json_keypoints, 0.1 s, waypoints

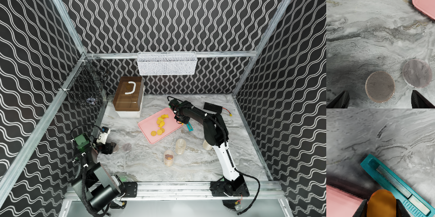R 449 -99 41, 30 -26 -92, -53 -84 6, 33. L 248 396 95, 62 -17 -77, -27 -96 0, 76. Camera -120 53 893, 63 0 -78, -1 -100 -1
{"right": {"points": [413.1, -68.1, 151.0, 463.2, -76.6, 39.1, 434.7, -121.6, 42.5]}, "left": {"points": [173.8, 416.5, 186.8, 235.2, 349.4, 95.0, 260.9, 441.6, 94.8]}}

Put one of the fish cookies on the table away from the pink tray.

{"right": {"points": [418.0, -141.8, 185.3, 469.3, -166.5, 76.9, 432.2, -197.0, 77.0]}, "left": {"points": [173.9, 417.2, 186.3, 234.8, 348.7, 94.8, 261.5, 442.2, 94.4]}}
